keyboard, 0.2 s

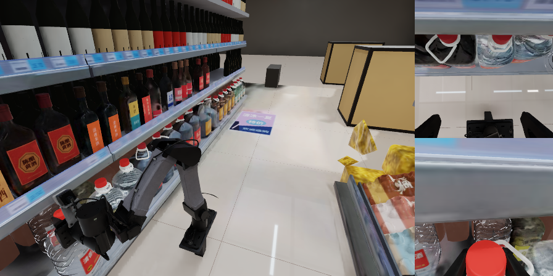R -419 465 460, -87 2 49, 49 -4 87, 38. L -447 392 80, -47 87 19, 36 0 93, 92. Camera 718, 0 43 90, 100 0 0

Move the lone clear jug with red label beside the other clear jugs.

R> f1 x38
